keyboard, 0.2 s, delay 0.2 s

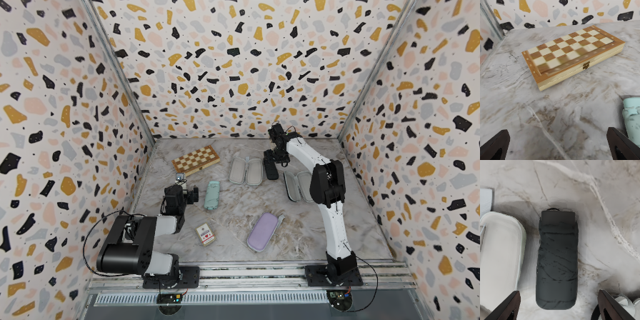R 184 783 650, -5 95 32, 99 0 15, 74. L -248 788 494, -10 44 89, 99 7 8, 94. Camera 870, 1 77 64, 100 -1 0

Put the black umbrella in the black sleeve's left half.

R> a1 f17 w4 e2 x1
